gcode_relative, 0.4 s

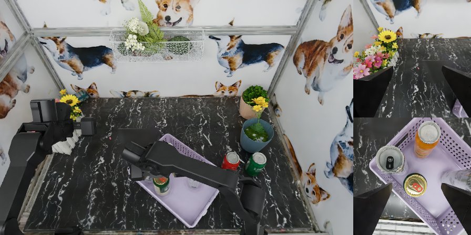R 218 14 165, 34 2 -94, 7 -100 0, 86. L 355 308 289, 77 0 -64, -1 -100 0, 86. Camera -114 -44 880, 63 -1 -77, -2 -100 -1

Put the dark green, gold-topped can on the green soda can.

T1 G91 G1 X0.0 Y0.2 Z-37.8 A-0.2 B0.6 C-1.7 S86.0
